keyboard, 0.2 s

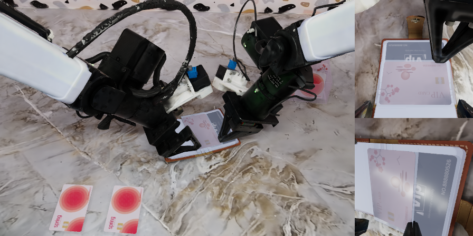R 89 497 399, -50 86 -4, 81 48 34, 0. L 12 483 409, 64 73 24, 34 1 -94, 89. Camera 517, -1 74 67, 100 1 0

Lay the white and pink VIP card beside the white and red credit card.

L> a1 r1 w1 x1
